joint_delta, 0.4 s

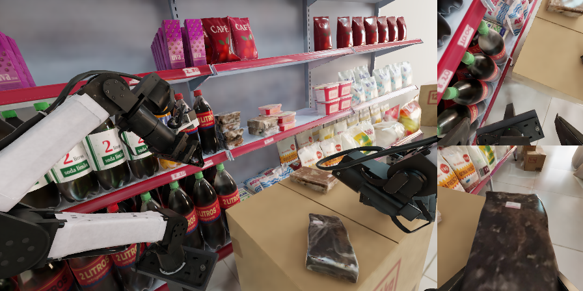R joints 49 70 24 -20 58 60, 247 -234 492, 78 -40 -48, -43 -90 4, 76. L joints -18 36 66 -85 0 0, 120 263 657, 55 -17 -82, -30 -95 0, 92. Camera -252 -8 827, 87 40 -30, 36 -92 -18

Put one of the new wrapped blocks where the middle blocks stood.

R470512608732295104459
